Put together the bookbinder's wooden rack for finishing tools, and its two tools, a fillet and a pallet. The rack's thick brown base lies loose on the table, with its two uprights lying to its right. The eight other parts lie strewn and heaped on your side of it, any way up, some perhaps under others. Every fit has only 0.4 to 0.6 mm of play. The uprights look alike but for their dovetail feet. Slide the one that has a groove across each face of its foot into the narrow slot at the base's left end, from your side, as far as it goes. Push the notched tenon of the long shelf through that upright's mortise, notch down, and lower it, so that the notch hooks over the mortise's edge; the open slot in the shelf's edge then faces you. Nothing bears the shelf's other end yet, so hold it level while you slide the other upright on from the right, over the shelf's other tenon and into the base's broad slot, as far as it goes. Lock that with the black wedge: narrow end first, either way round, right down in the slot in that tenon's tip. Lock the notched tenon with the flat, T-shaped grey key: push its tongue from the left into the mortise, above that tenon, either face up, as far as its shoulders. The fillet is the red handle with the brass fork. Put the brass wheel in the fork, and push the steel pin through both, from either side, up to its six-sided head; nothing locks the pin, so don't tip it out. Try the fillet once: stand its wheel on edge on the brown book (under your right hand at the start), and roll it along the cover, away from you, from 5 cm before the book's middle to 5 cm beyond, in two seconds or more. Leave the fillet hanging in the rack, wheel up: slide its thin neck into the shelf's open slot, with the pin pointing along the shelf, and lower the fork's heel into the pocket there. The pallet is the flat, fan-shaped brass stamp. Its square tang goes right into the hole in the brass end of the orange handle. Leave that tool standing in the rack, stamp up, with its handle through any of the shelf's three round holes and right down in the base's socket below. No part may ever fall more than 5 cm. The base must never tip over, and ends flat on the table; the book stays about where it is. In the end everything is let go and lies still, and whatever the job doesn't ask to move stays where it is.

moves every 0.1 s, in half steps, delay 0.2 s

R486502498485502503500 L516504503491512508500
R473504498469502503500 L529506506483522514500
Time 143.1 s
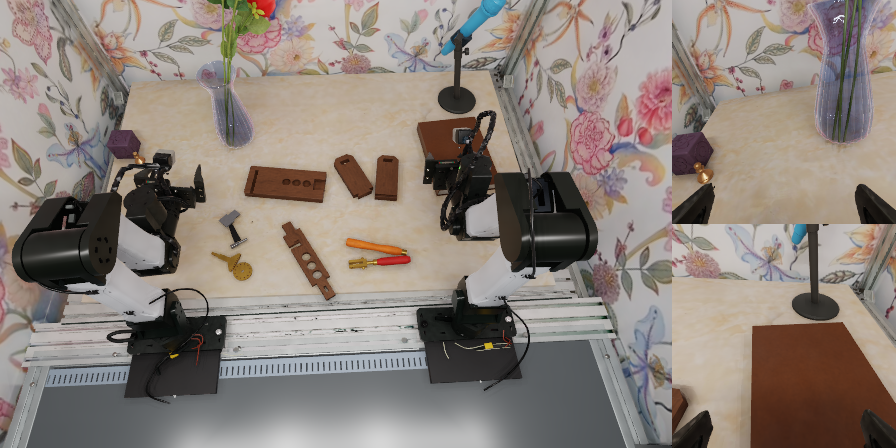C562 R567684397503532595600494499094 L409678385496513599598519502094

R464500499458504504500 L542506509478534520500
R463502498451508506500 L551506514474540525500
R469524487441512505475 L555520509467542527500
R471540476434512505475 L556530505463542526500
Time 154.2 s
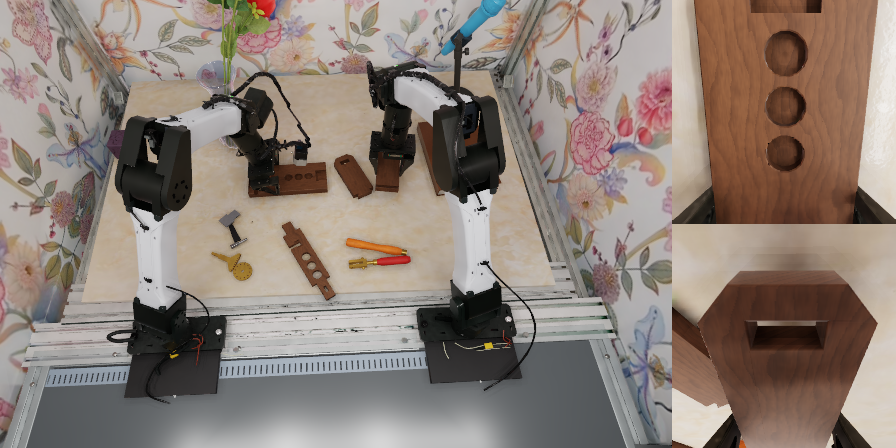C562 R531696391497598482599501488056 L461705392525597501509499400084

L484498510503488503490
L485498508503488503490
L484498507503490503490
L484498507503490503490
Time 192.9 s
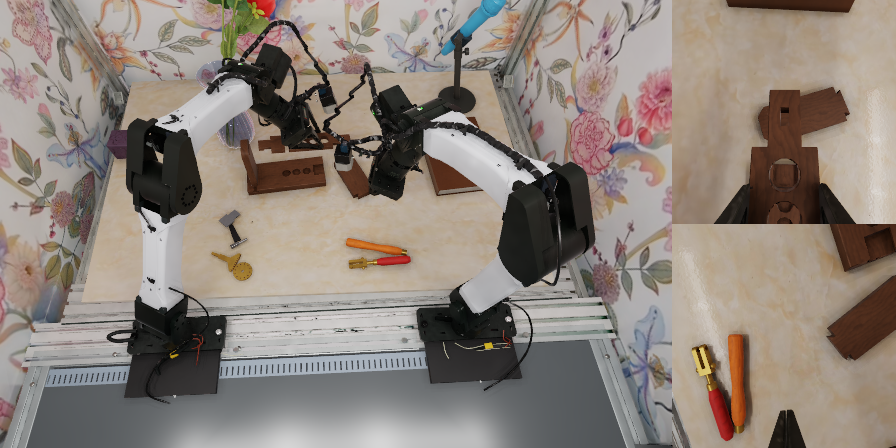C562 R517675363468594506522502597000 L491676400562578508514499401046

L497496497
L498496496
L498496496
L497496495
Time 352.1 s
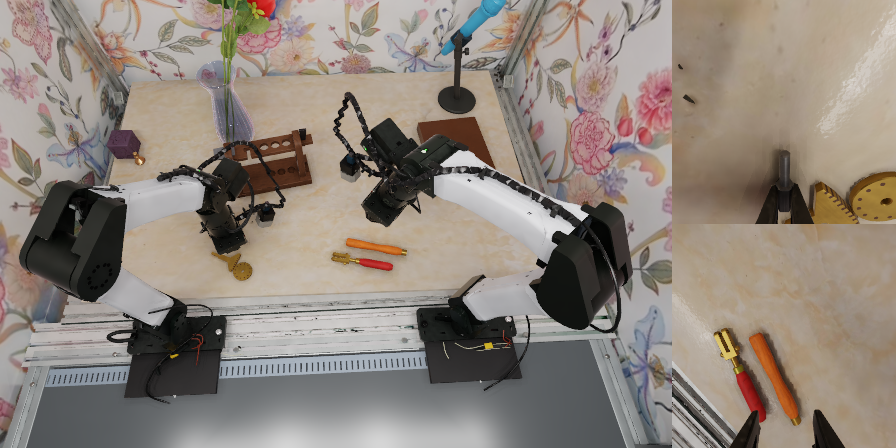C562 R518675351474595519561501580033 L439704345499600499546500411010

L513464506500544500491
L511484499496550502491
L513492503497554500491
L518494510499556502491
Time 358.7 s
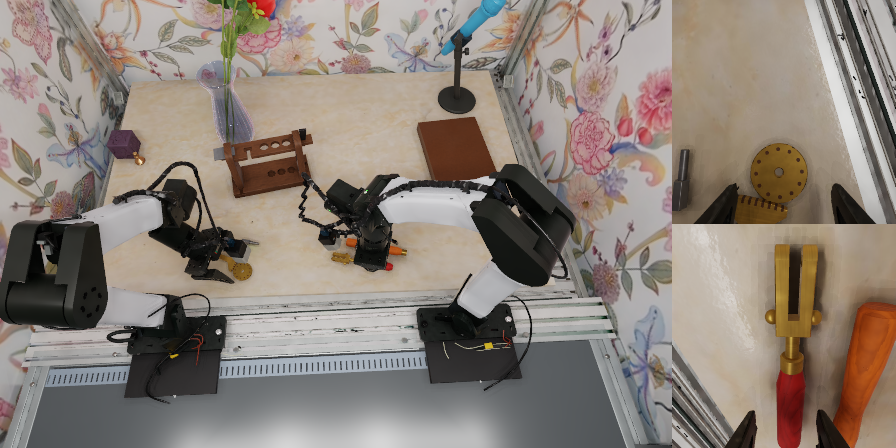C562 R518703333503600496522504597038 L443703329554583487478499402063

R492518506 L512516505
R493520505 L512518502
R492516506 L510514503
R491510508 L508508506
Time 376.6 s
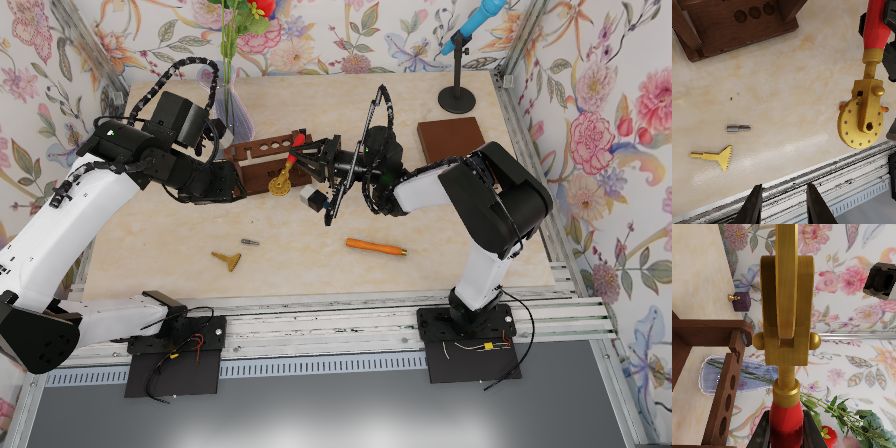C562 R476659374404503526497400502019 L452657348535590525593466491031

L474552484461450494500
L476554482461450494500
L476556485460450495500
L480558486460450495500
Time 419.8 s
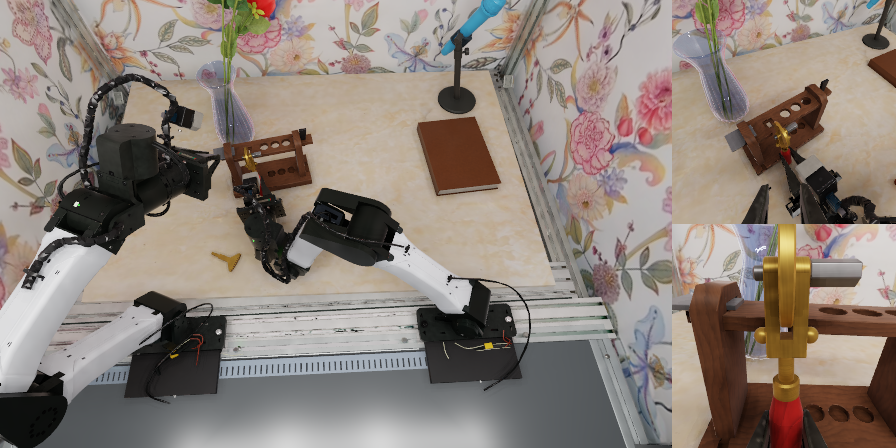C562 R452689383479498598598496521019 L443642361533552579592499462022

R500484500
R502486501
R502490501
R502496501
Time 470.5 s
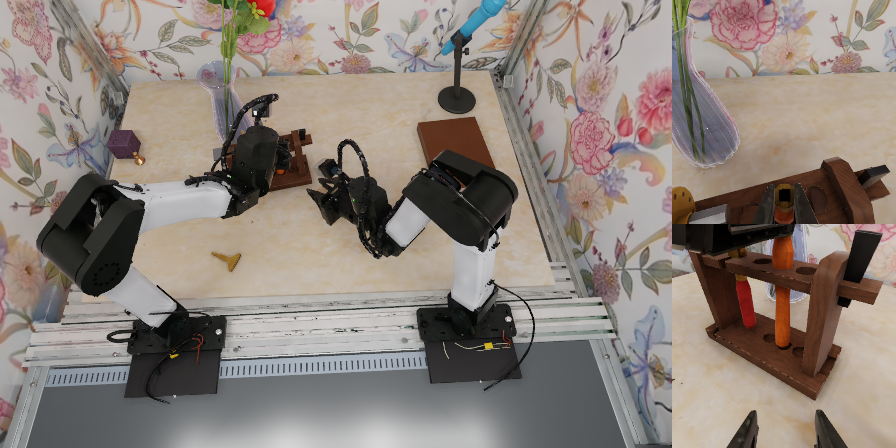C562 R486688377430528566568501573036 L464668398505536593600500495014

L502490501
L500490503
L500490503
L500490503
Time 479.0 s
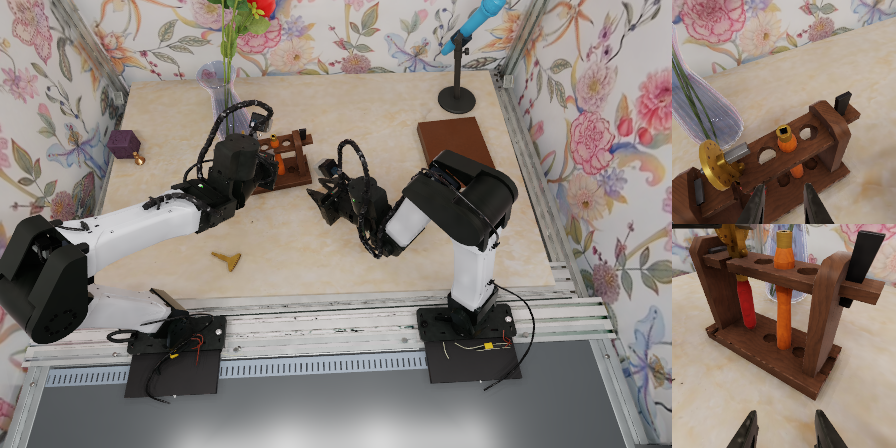C562 R486688377430528566568501573036 L460667382518551584592522466027

L467556436469544547500
L467550436470544545500
L469542437471544544500
L470536439473544542500
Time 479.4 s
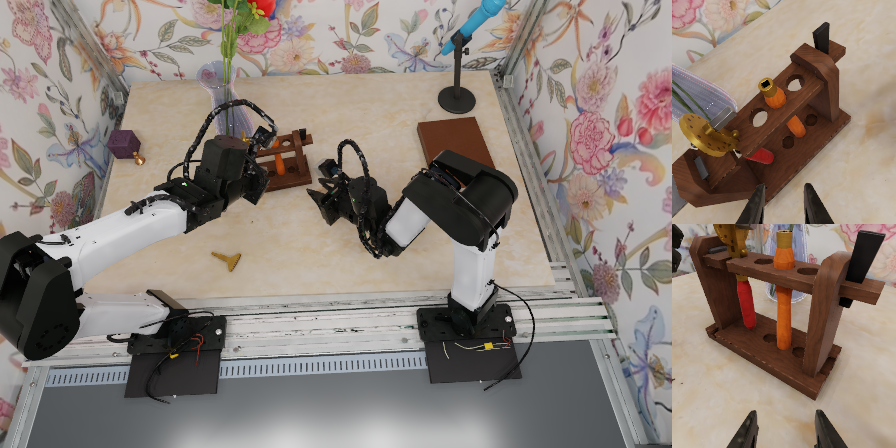C562 R486688377430528566568501573036 L457673375521564574580533449027

L472528440474544541500
L471526442474544541500
L469526440472544539500
L468528439472542539500
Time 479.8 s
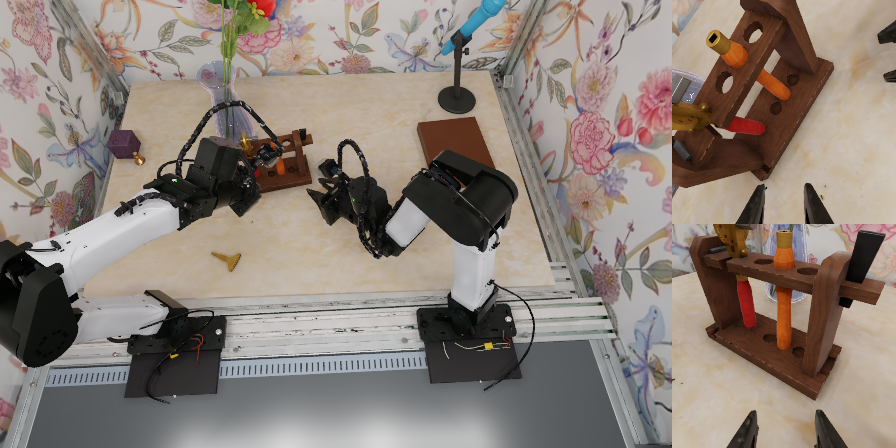C562 R486688377430528566568501573036 L453677369520576561561539431027

L466530438472542539500
L466532435471542541500
L464532436471542541500
L464534436468542541500
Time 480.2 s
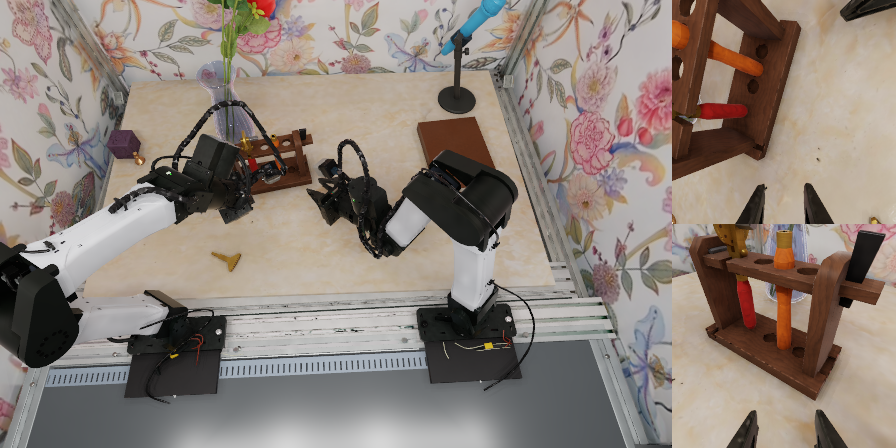C562 R486688377430528566568501573036 L450680362517585550539540417027

L463534435468542541500
L463532435468542541500
L461530434468542541500
L461528434470542542500
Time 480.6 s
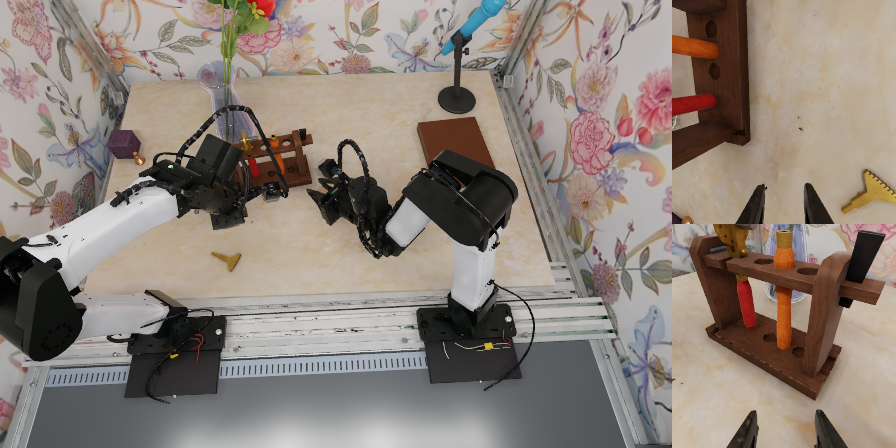C562 R486688377430528566568501573036 L446683356509593537517535408027

L460528433468544544500
L457528433468542544500
L456526434468542544500
L456524434468542544500
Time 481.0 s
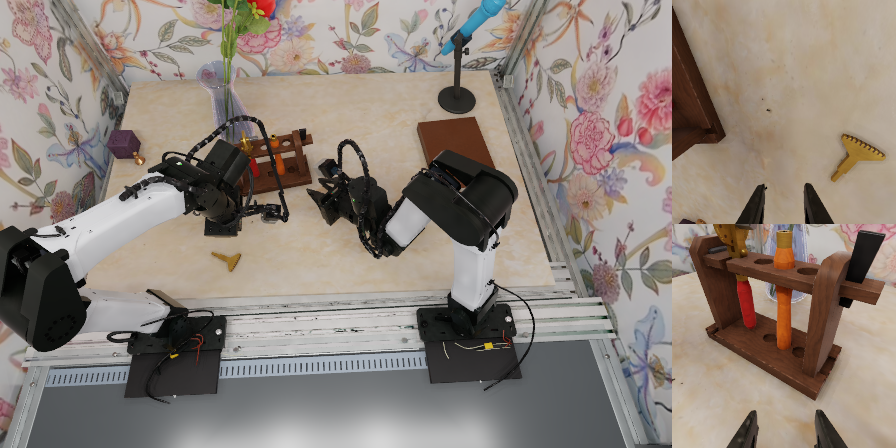C562 R486688377430528566568501573036 L443687349498597525492525403027

L456522434468542544500
L455526444475532536500
L459528455480522527500
L460532461482514521500
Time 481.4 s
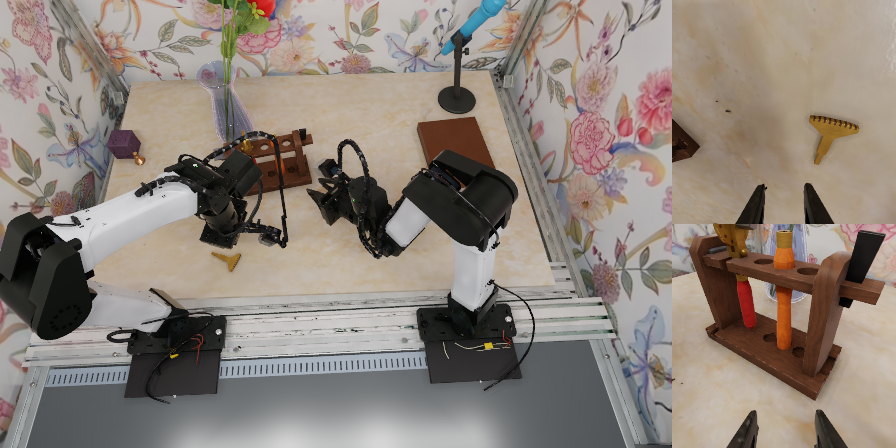C562 R486688377430528566568501573036 L441690344486598517471512405027

L461536462482512519500
L467534467484510516500
L470530470486510514500
L472528471488508514500
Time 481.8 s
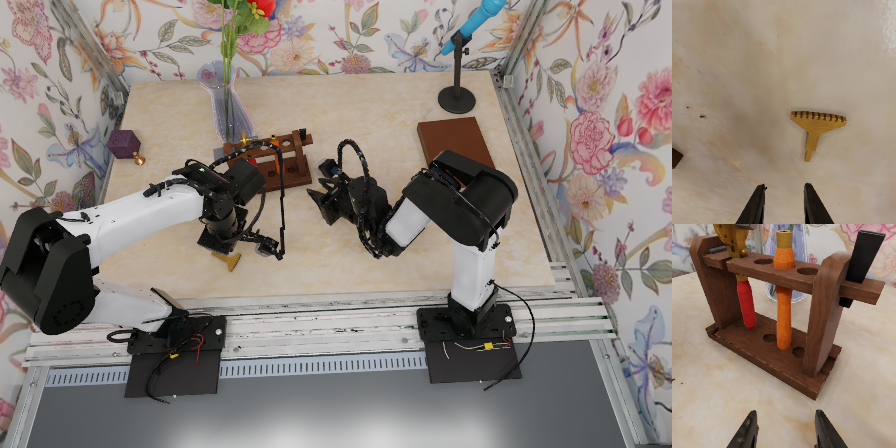C562 R486688377430528566568501573036 L438694342481597515466507406027

L472528471486508514500
L473524470487506513500
L475518471488506511500
L475514471488504511500
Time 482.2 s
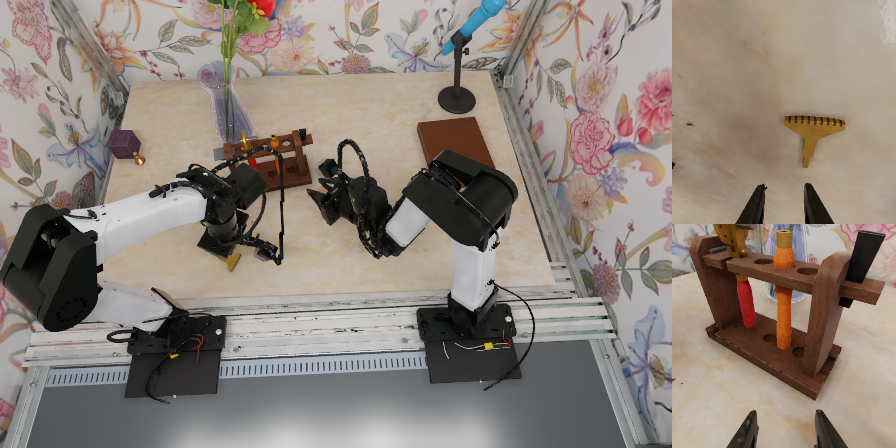C562 R486688377430528566568501573036 L438696342479597514464506407027

L476512469488504511500
L478510471489504509500
L476510469489504509500
L478508474489502509500
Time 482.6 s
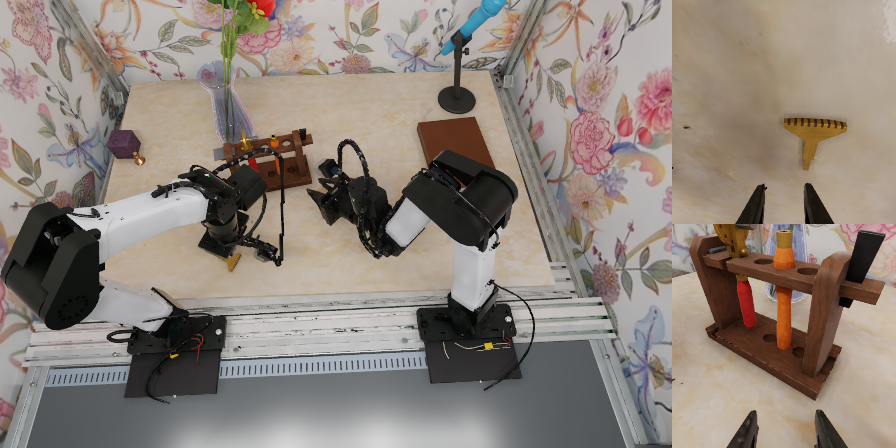C562 R486688377430528566568501573036 L437697341478597514463505407027

L484502482492502506500
L490498487495502503500
L494498492
L497500495
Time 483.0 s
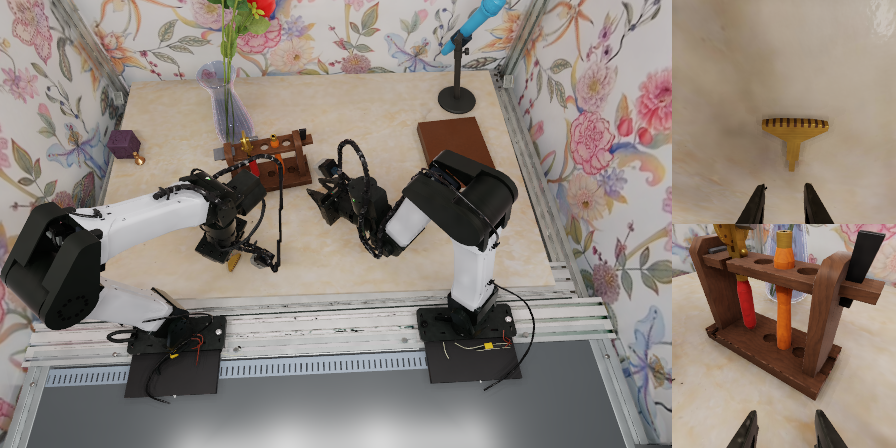C562 R486688377430528566568501573036 L435698339475596511461500408027

hold
hold
hold
hold
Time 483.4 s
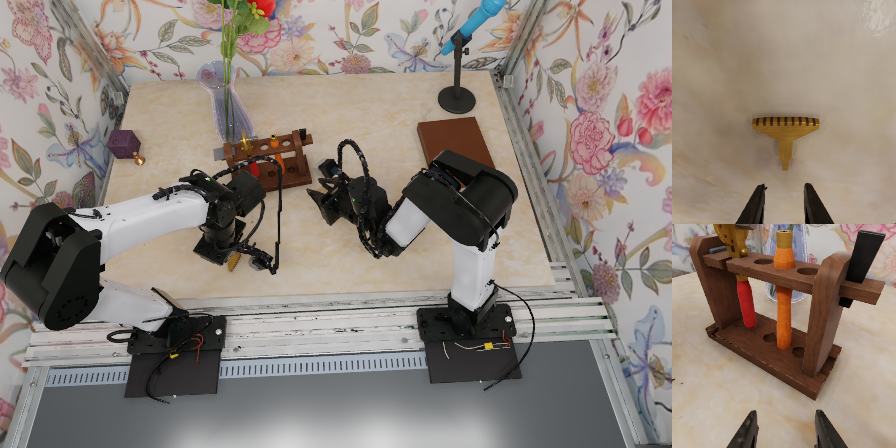C562 R486688377430528566568501573036 L434698338475596510461499408027

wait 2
L502514501
L503526500
L504530501
L505530507
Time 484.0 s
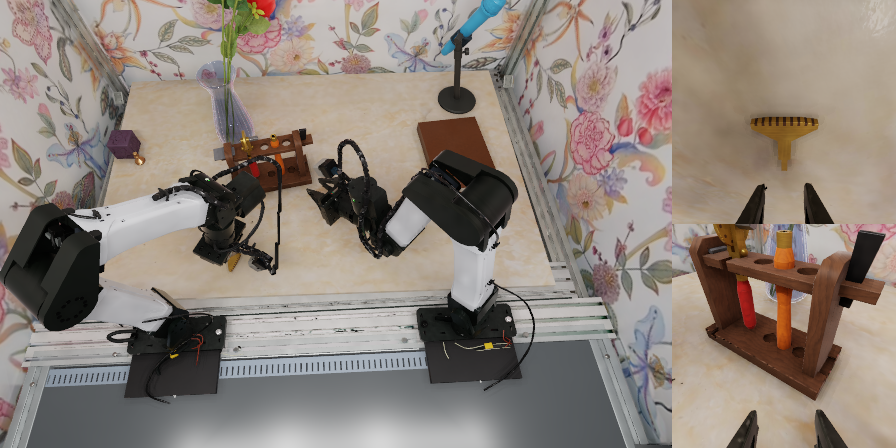C562 R486688377430528566568501573036 L434699337474596509461498408027

L507528511
L507528511503498500500
L508520512
L507520511
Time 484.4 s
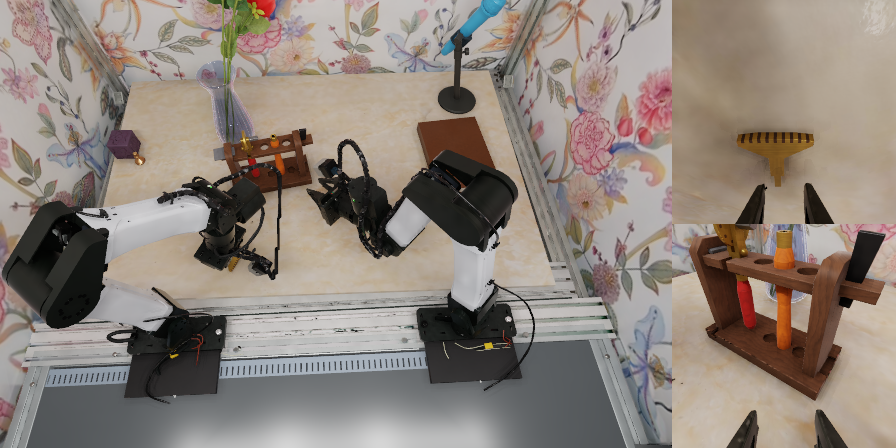C562 R486688377430528566568501573036 L433703337474596509461498408027

L505520509
L504524508
L502520510
L504514511
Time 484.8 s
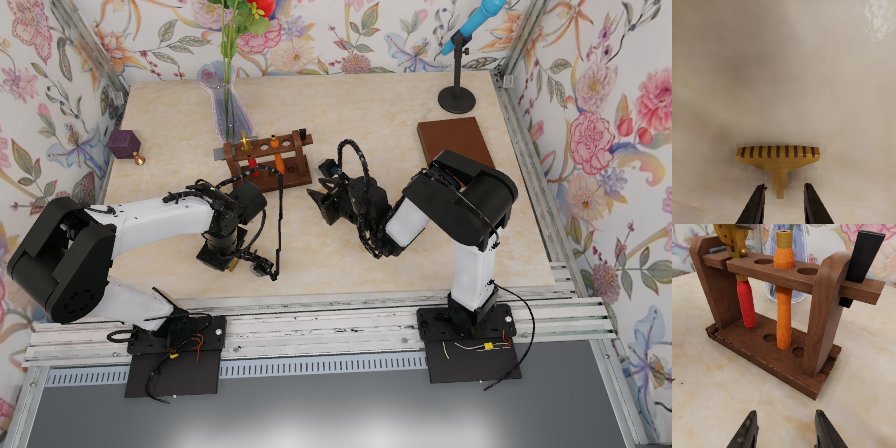C562 R486688377430528566568501573036 L434706337474596509461498408027

L505508509
L505506507
L503506505
L502506504
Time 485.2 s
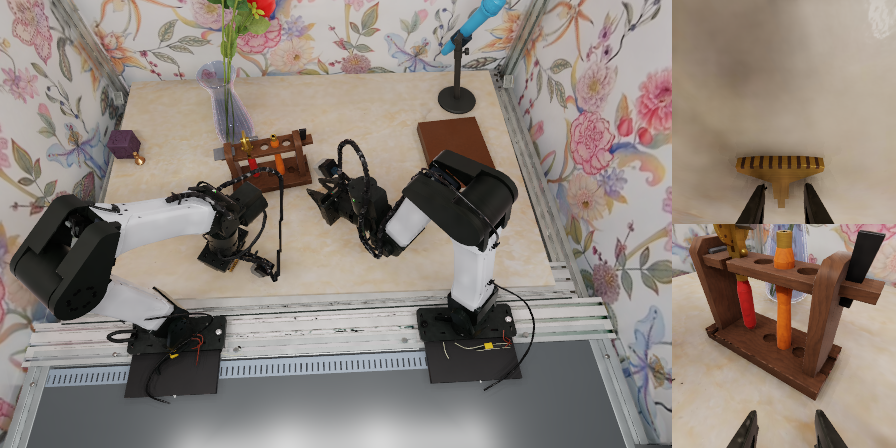C562 R486688377430528566568501573036 L434707338475596510461499408027

L500504503
hold
hold
hold
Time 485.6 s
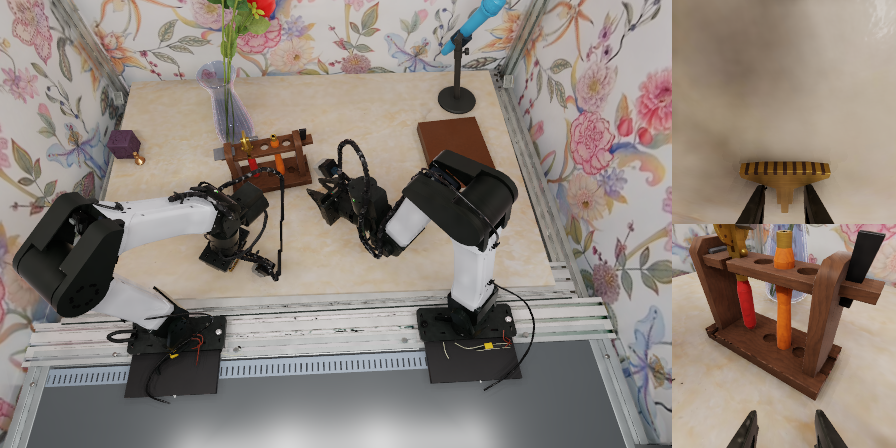C562 R486688377430528566568501573036 L434707338475596510461499408027

hold
R503492505489494504500 L500500500500500500472
R505484509477486509500 L500500500500500500472
R504474511468480513500 L502470501501500498489
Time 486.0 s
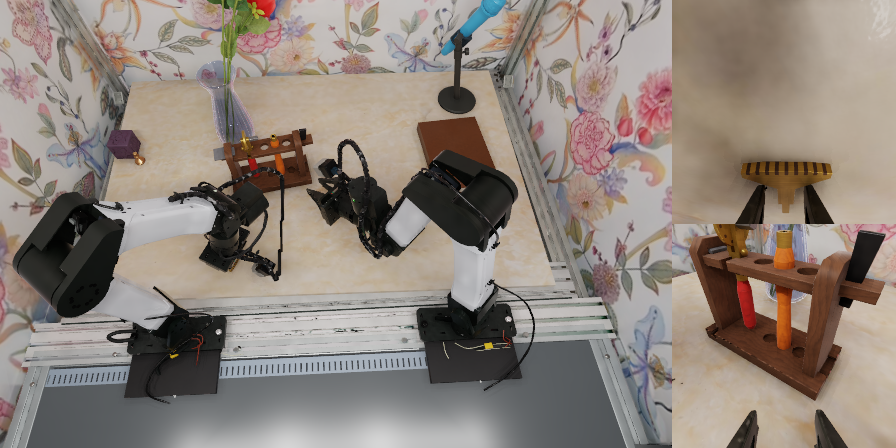C562 R485689377430528565568501573036 L434707338475596510461499408011

R501464511466478519500 L502440501501498498490
R494472501470478514500 L503430503501498498490
R495482493466474513500 L513416519509488486490
R497482495460472514500 L515418526514478477490
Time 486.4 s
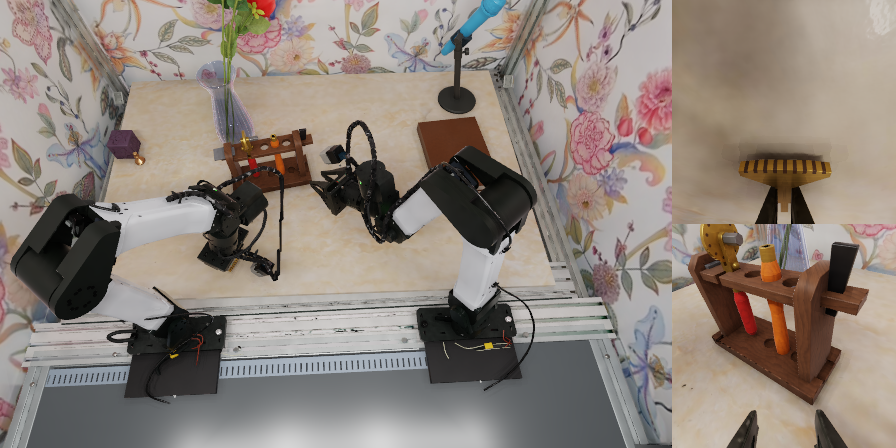C562 R487685380423532555562517577036 L435701339475596511461501408011

R500472500457470517500 L517422533517470470490
R500464500458470519500 L523426538520466464490
R499464494456468518500 L528432542519464461490
R501466490455466520500 L532436545522464458490
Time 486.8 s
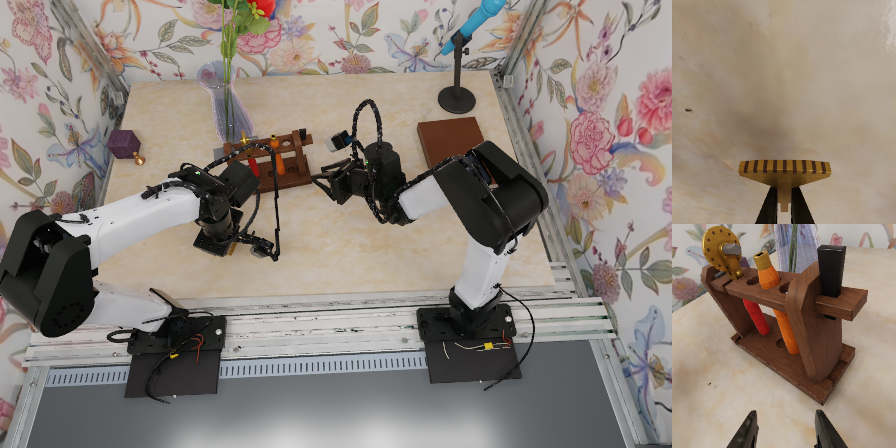C562 R488682383416534543553533578036 L436692344483597517472512405011

R501466490453466518500 L536436548523464457490
R503470490453466518500 L540434552526464454490
R502478488449466517500 L543430557528464453490
R505486488447466516500 L544428563531462450490
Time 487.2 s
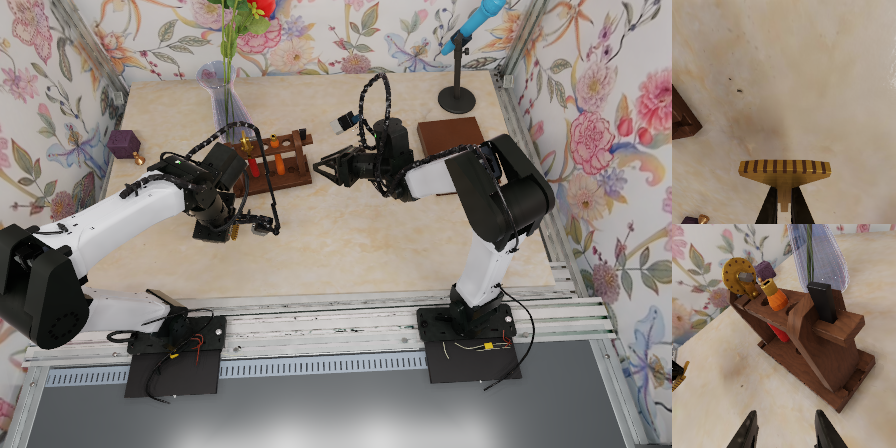C562 R489675386408530526538551577036 L439686348495597522492521403011

R503494484459474512500 L544426566533462452490
R503498481471482507500 L544424568534462450490
R501502480482488503500 L545422571537462450490
R500502487487492503500 L546420573538462448490
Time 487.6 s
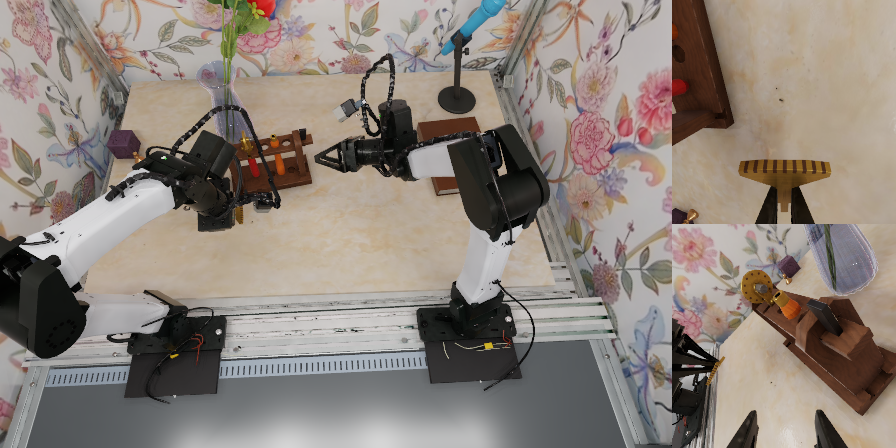C562 R489673386404527510526566571036 L442681354506595532514531406011

R501500493492494501500 L545418574538462448490
R501500496492496501500 L544418576538462448490
R501500498494498501500 L542420574538462448490
L539420575539462450490
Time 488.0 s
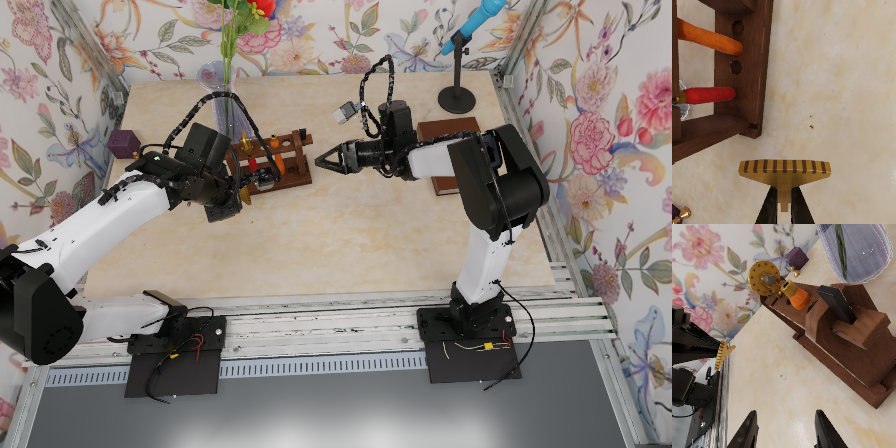C562 R489673384404527506524569569036 L447676362515588545536537414011

L541420573541462448490
L538424570539460450490
L536426569539460450490
L538422570541460451490
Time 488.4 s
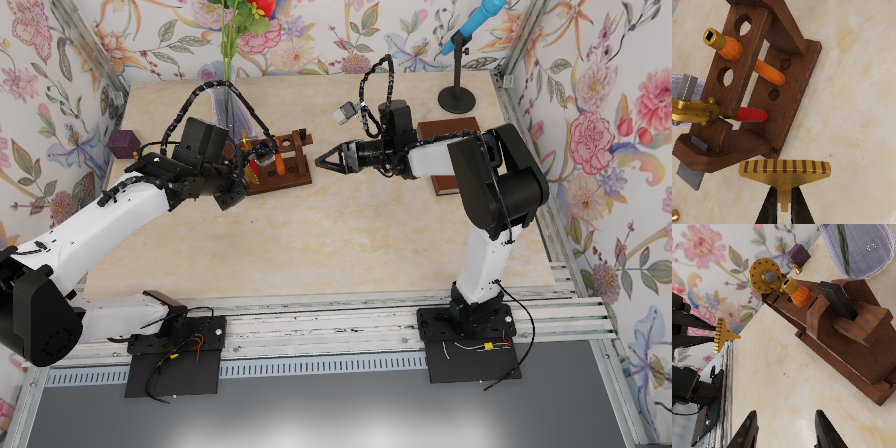C562 R489674384404527506523570567036 L451671370521579558558537428011

L535424571542460449490
L533424572541460451490
L531428573541460451490
L531428573541458451490
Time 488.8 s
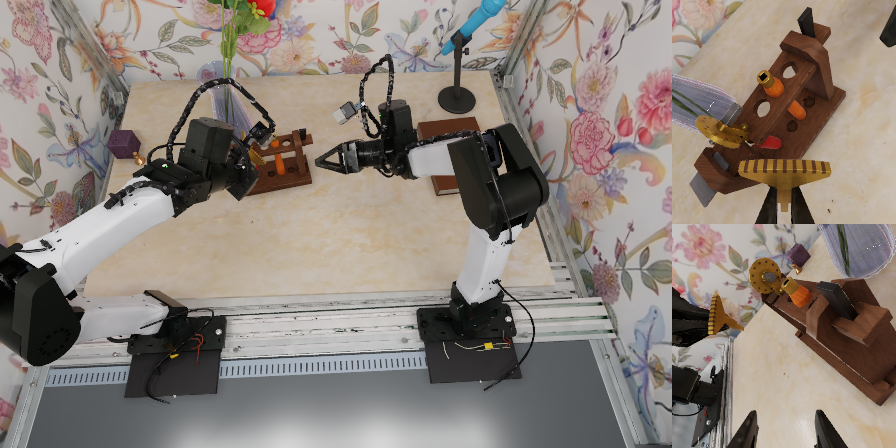C562 R489674384404527506523570567036 L455666377522567571576533445011

L529426571542458449490
L528424570542458449490
L519430555537468458490
L516430550536470460490
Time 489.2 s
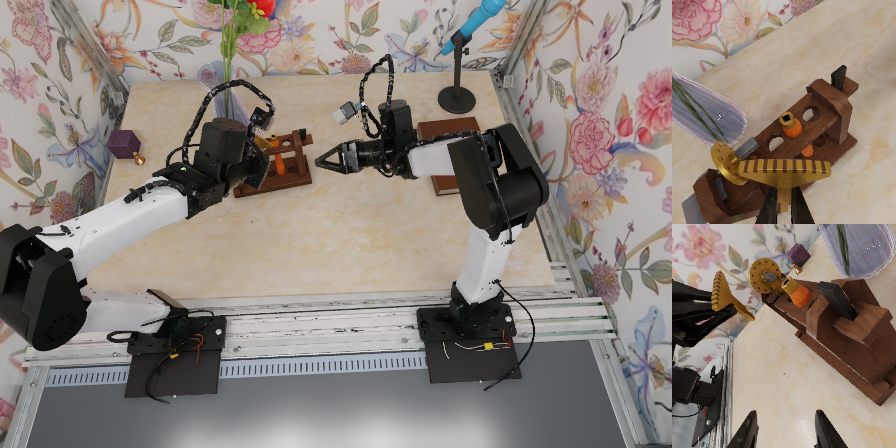C562 R489674384404527506523570567036 L460664385518555582590525463011

L514432546534472463490
L515436544532474464490
L512442536529480472490
L511436533529482472490
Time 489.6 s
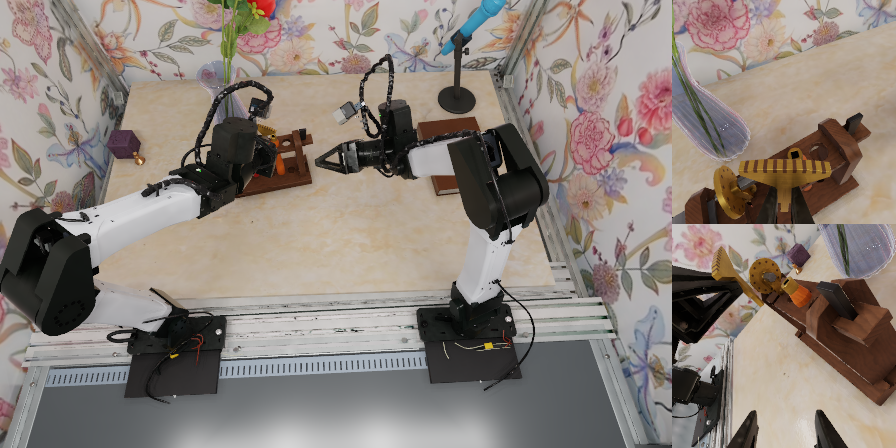C562 R489674384404527506523570567036 L462662390513546588596517477011

L511434530529482472490
L513438529527484473490
L513440529526486475490
L511438527525486476490
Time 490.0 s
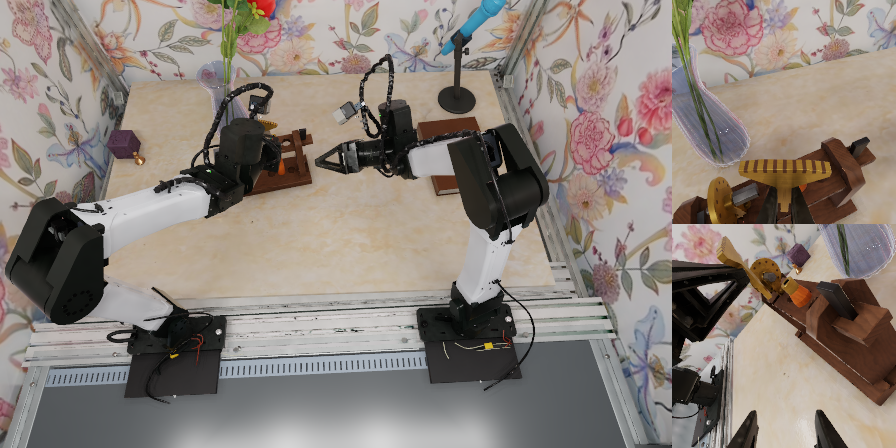C562 R489674384404527506523570567036 L463661393509540591598511485011

L512438526525486476490
L514436527525488476490
L514434524525490479490
L510432522524492481490
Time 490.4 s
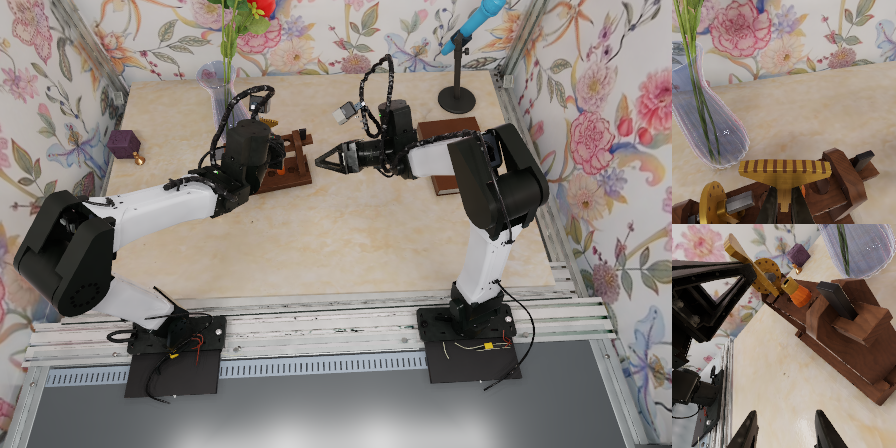C562 R489674384404527506523570567036 L463662394506538592599508490011

L510430519523496482490
L512432517521496484490
L512436517520498485490
L512436517520498485490
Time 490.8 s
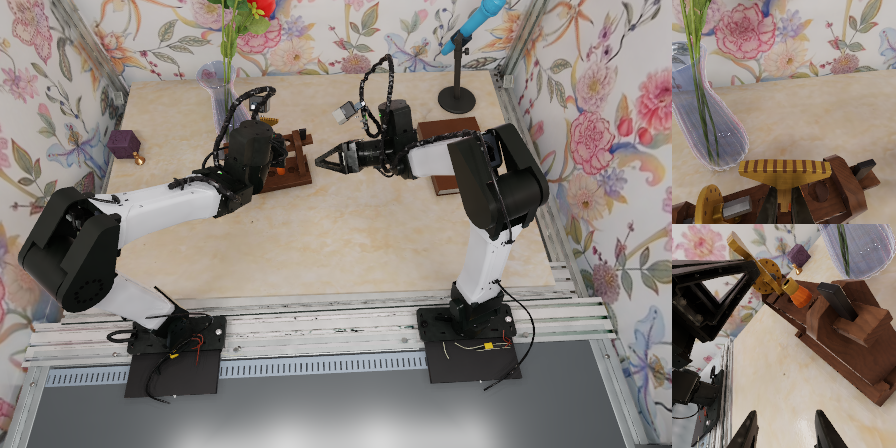C562 R489673384404527506523570568036 L463661395505536593600506492011

L510444513519498487490
L506462508512498492490
L503480503507500495490
L502492501
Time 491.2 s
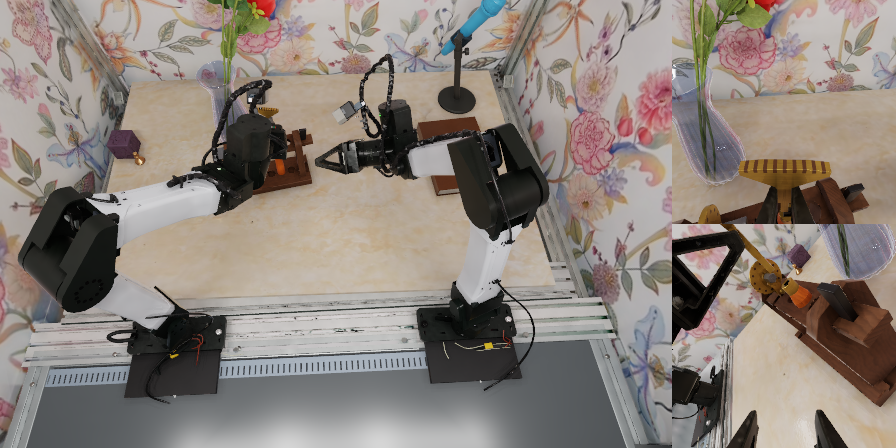C562 R489673384404527506523570568036 L464654397505529596600502494011

hold
hold
hold
hold
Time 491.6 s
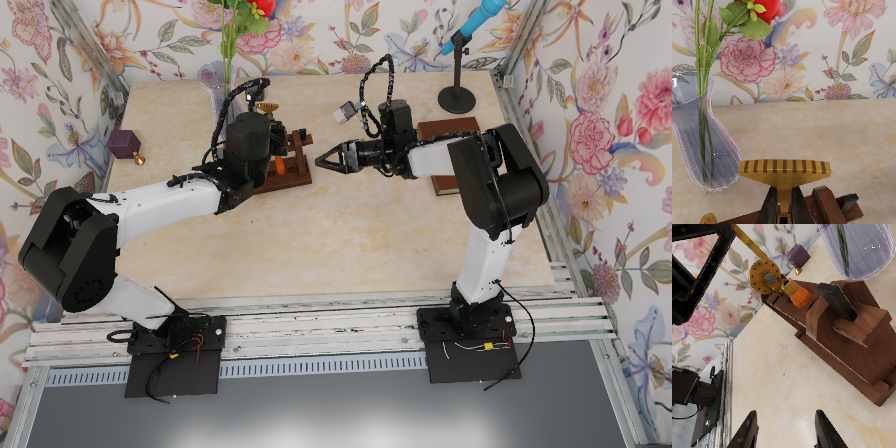C562 R489673384404527506523570568036 L465653397506527596600500494011

hold
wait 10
L497510497499500502508
L497516497
L497522497497502500500
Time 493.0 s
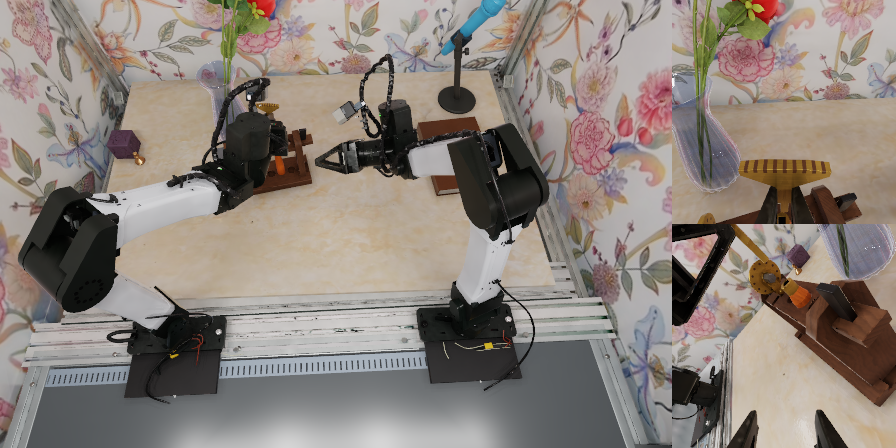C562 R489673384404527506523570568036 L465653397506527596600500493011

L497526497
L497526497
L497524500500502497500
L497520500
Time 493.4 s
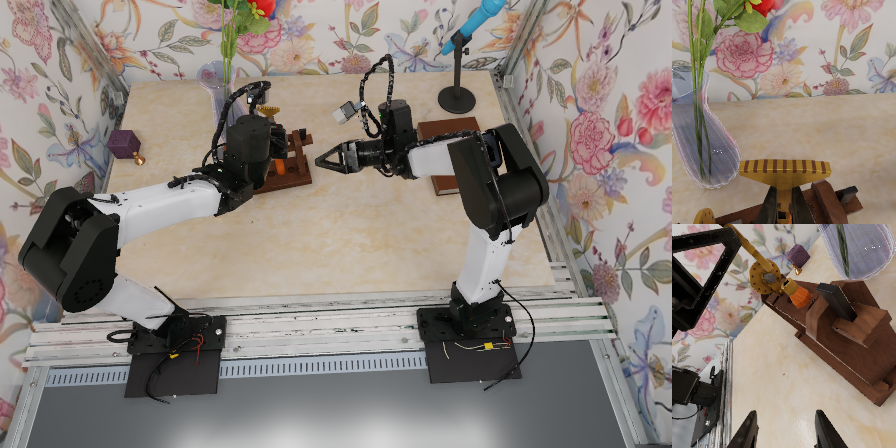C562 R489673384404527506523570568036 L465656396508529596600501492011

L497514503
L496512505
L495512503
L495512503
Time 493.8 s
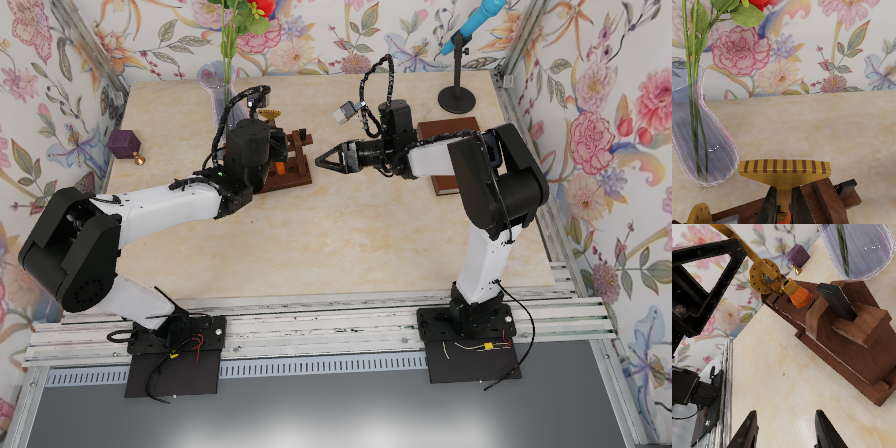C562 R489673384404527506523570568036 L465657396509528595600500491011

L493514505
L495512503
L496510505
L499510502
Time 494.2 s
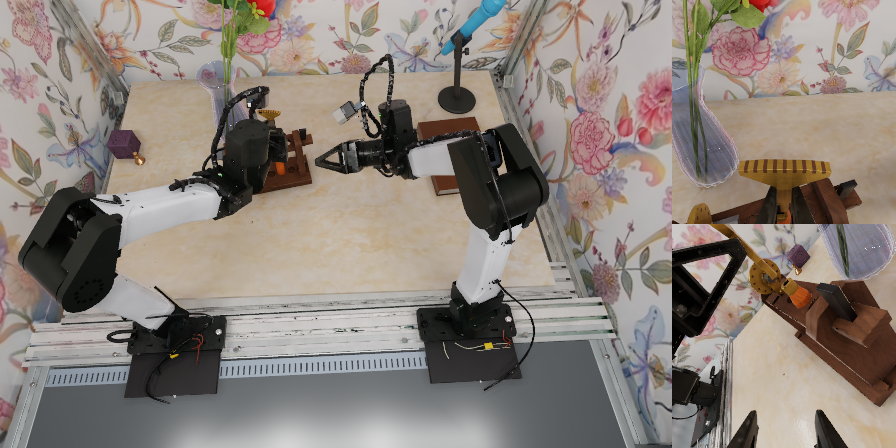C562 R489673384404527506523570568036 L465657396509528596600500491011

L499506502
hold
hold
hold
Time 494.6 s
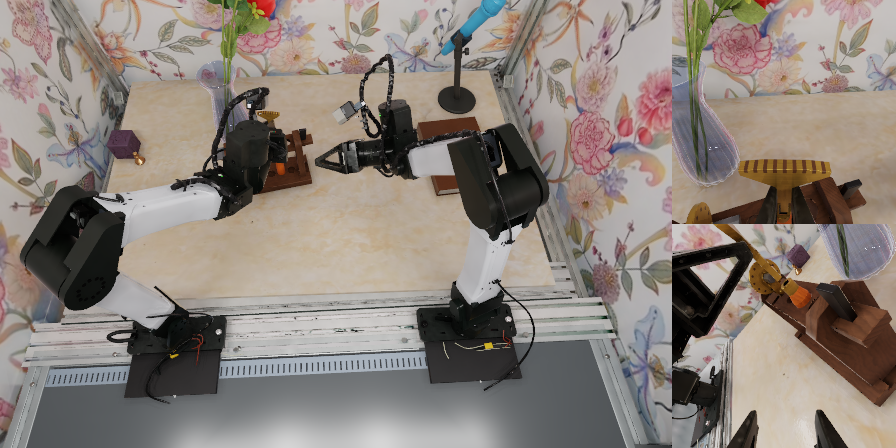C562 R489673384404527506523570568036 L464658397508528596600500491011

hold
L500506500
L502512501
L502518501
L502516501
L500506500
hold
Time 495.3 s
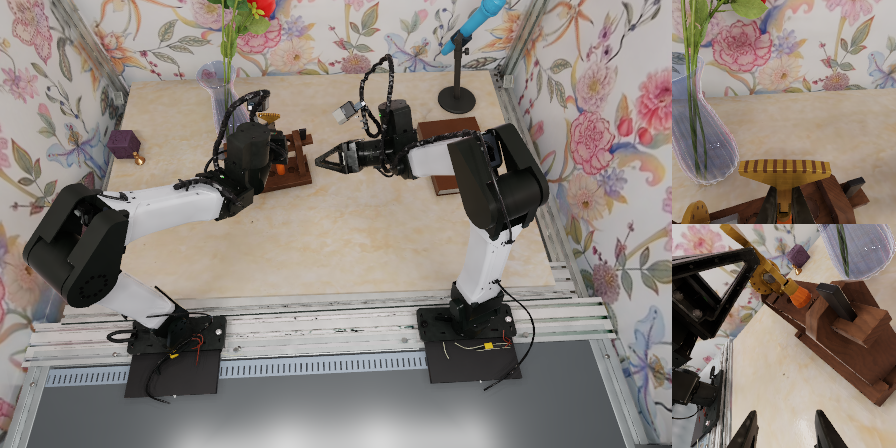C562 R489673384404527506523570568036 L465660397508529595600500492011

hold
hold
L500508500
L500514500
L500516500
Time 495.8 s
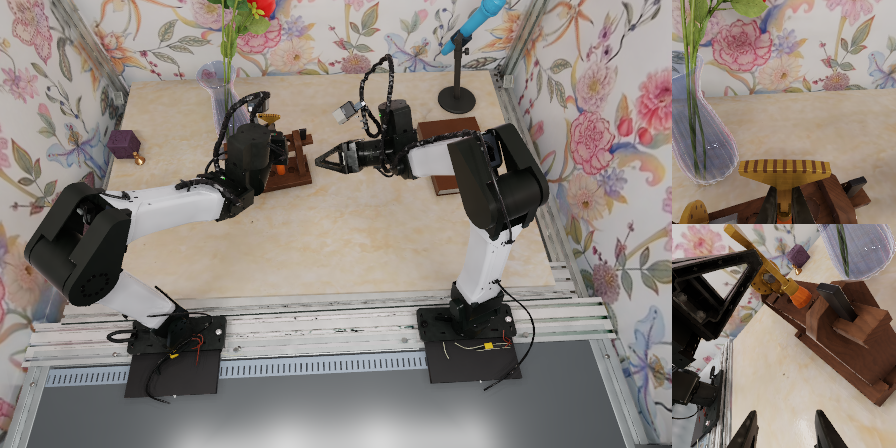C562 R489673384404527506523570568036 L465660397508528596600499492011

L500518500
L500516500
L502512501
L502508501
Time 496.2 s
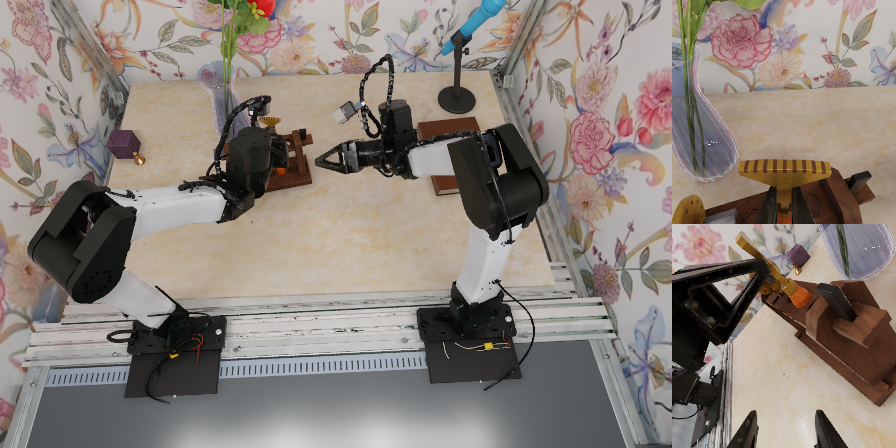C562 R489673384404527506523570568036 L464663397508529595600500492011

hold
hold
hold
L500500500502500501515
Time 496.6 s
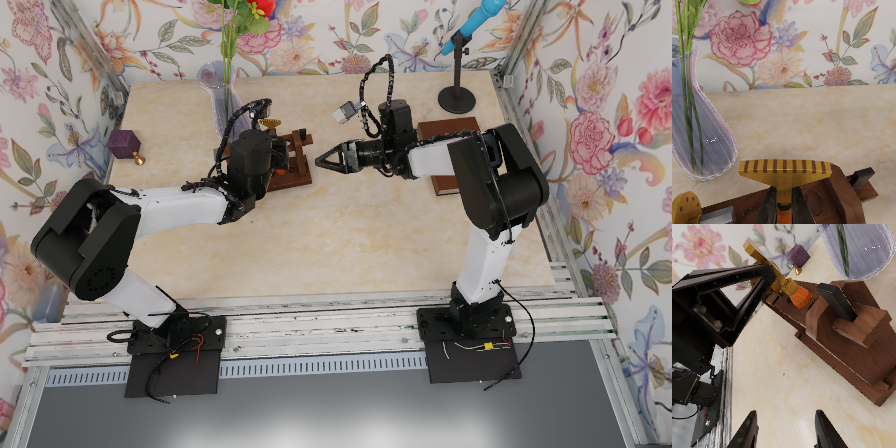C562 R489673384404527506523570568036 L464664397508529595600500492011

L501500498502500501515
L501500498499500502510
L500504497
L500504497
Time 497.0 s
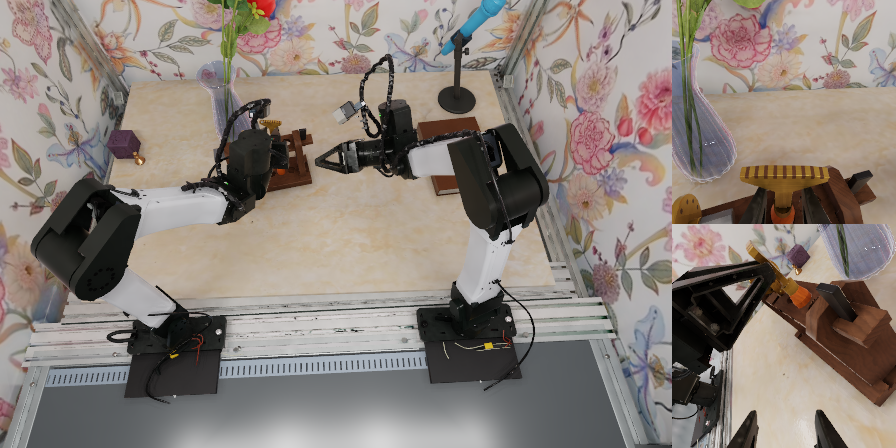C562 R489673384404527506523570568036 L465664397508527596600499491025

L498504499
L498504499
hold
hold
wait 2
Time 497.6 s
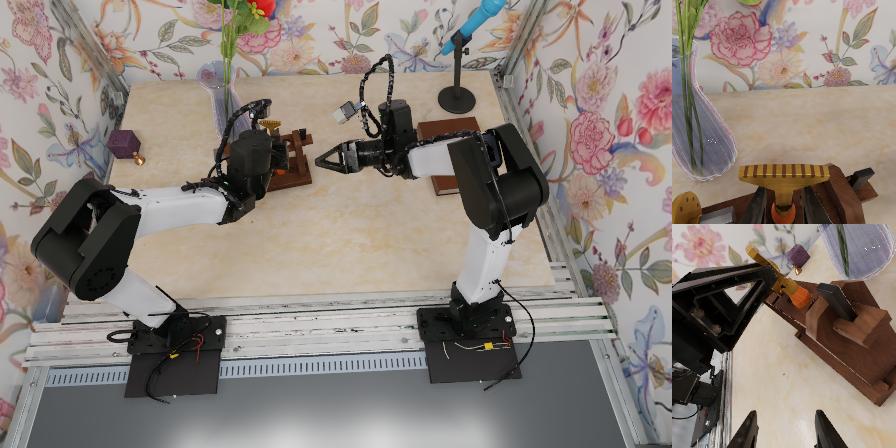C562 R489673384404527506523570568036 L464665397508529595600500492025

L502494501
L502494501
L502492501
L502492501
